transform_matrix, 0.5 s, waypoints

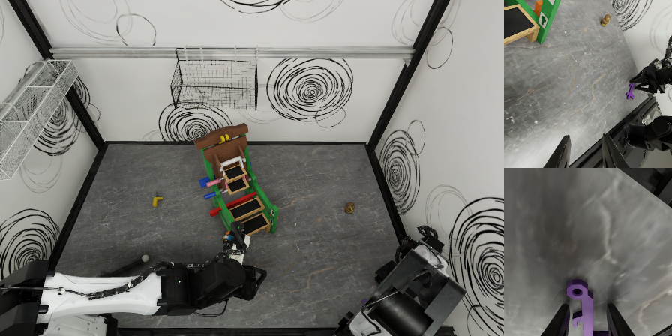R 137 -457 16, 0 1 -100, -87 -50 -1, 34. L 138 -76 160, 44 -66 -60, -35 -75 57, 32. Camera -125 -53 897, 64 -1 -77, -1 -100 1
right matrix: 0.495 -0.869 0.002 0.137 -0.869 -0.495 0.014 -0.457 -0.011 -0.009 -1.000 0.016; gripper: 0.034
left matrix: 0.826 -0.348 0.444 0.138 0.042 -0.746 -0.664 -0.076 0.563 0.567 -0.601 0.160; gripper: 0.032

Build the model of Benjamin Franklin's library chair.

right matrix: 0.494 -0.869 0.004 0.137 -0.869 -0.494 0.012 -0.457 -0.009 -0.009 -1.000 0.016; gripper: 0.000
left matrix: 0.826 -0.348 0.444 0.138 0.042 -0.746 -0.664 -0.076 0.562 0.567 -0.602 0.160
